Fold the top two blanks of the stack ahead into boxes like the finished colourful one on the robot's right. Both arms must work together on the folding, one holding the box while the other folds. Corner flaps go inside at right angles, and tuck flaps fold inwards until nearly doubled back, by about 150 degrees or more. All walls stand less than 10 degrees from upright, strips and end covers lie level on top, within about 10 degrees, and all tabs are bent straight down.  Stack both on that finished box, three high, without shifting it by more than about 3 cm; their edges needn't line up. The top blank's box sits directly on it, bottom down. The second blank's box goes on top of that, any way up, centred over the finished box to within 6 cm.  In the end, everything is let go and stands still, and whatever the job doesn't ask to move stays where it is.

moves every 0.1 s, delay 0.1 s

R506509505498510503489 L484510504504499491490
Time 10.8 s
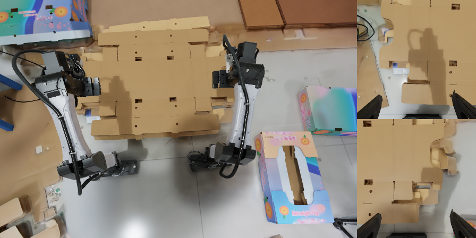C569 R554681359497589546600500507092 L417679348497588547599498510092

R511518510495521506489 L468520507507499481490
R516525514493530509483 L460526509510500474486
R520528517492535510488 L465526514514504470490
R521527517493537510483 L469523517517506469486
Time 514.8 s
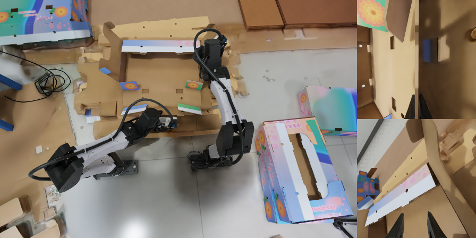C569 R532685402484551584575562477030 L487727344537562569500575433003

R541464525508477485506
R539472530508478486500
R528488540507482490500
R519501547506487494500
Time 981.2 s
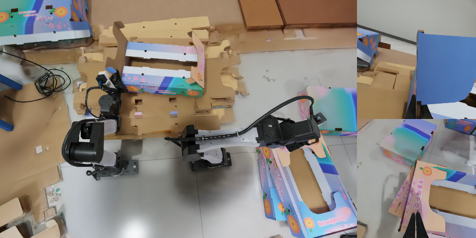C569 R619681301574563524538492408000 L436699383502486599595470494003

R515523487504503505500
R516523486504504506500
R518525484505505506500
R521527481505507506500
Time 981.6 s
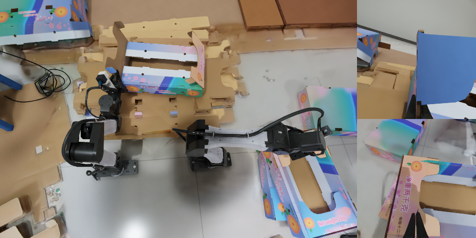C569 R625688294572567519530495405000 L436699383502486599595470494003

R515525486505505506500
R515522493505503504500
R515519498504502502500
R514520500504501503500
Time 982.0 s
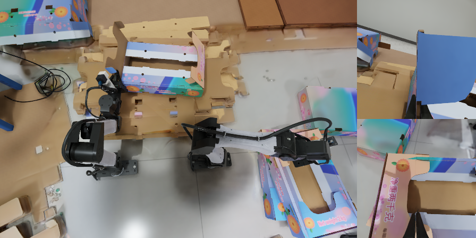C569 R631694289571569515523498403000 L436699383502486599595470494003

R511519500504501504500
R510516500503501503500
R509514501503501502500
R507514501502501503500
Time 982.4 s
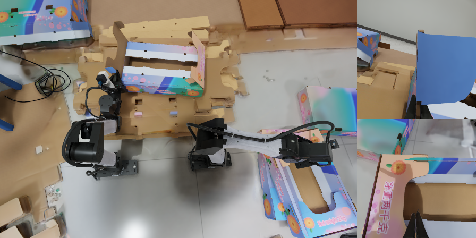C569 R635698288570569515521500402000 L436699383502486599595470494003

R507514501502501503500
R507513500502501503500
R507513500502501502500
R505511501
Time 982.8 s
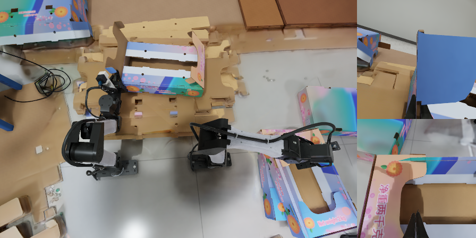C569 R637701287570570514519500402000 L436699383502486599595470494003

R503510501502500502500
R502508502502499502500
R502507502502499502500
R502507503502499502500
R501507503
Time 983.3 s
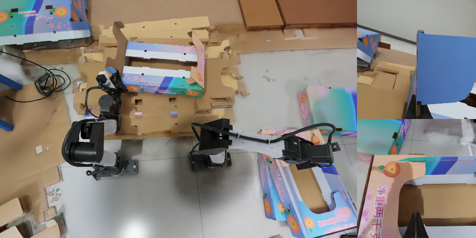C569 R637702287570570514519501402000 L436699383502486599595470494003

R501505503
R500503503
R500501502
hold
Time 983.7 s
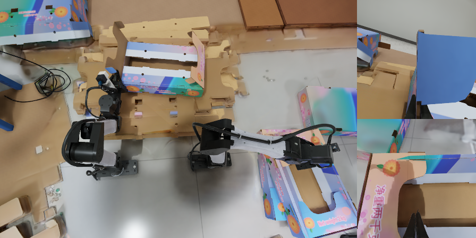C569 R638703287569571515519502402000 L436699383502486599595470494003

hold
hold
hold
hold
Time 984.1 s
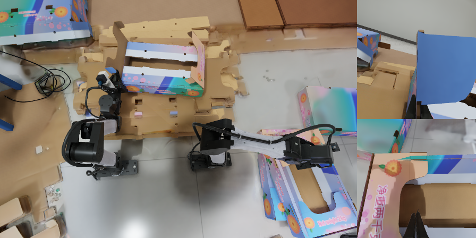C569 R638703288569571516520503402000 L436699383502486599595470494003

R504502485497501500500
R507504470494502499500
R509505462492502498500
R509502459490501497500
R509502459489500497500
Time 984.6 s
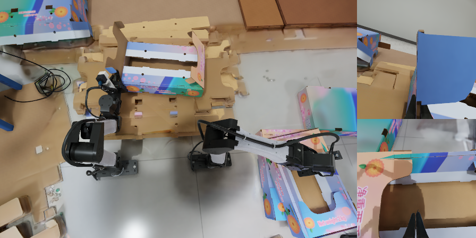C569 R640706279570571510515499401000 L436699383502486599595470494003

R509502460489500497500
R510500460489499497500
R510499459489499497500
R511497459489500497500
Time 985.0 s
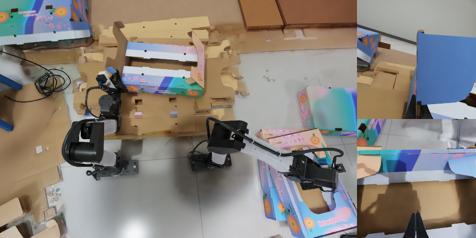C569 R642709265571571502512491401000 L436699383502486599595470494003

R515496459489500496500
R518495459488500495500
R518496461489500496500
R523504471492499497500
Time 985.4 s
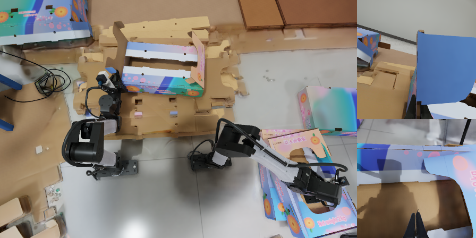C569 R646713253572569495510482402000 L436699383502486599595470494003

R530509479493499497500
R532512485495499498500
R527510489496500499500
R524504491496500498500
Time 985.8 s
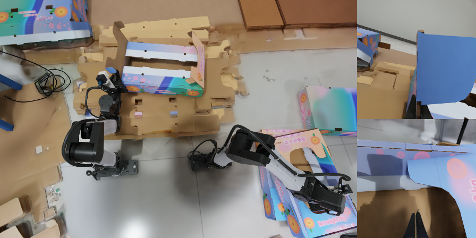C569 R654720246573568492510479403000 L436699383502486599595470494003

R523500494496500498500
R523500494496500498500
R521493496496500498500
R518485498497501498500
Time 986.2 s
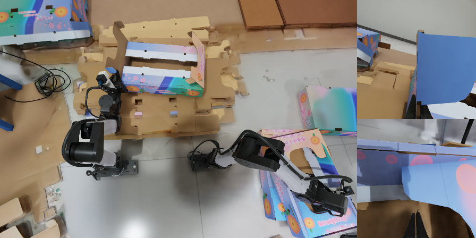C569 R659725245572568492511478403000 L436699383502486599595470494003

R514479498499501498500
R510480499502501499500
R507483499505501500500
R506485500507501500500
